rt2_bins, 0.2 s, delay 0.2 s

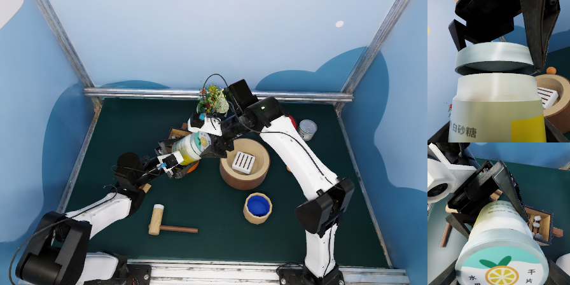R 337 45 286, 1 73 -68, 99 9 11, 82. L 336 96 240, 55 -83 3, -68 -48 -55, 82. Camera -80 7 901, 56 1 -83, 3 -100 1

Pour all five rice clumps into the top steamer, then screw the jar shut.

0 128 131 126 128 130 126 145 128 128 128 128 128 128 143
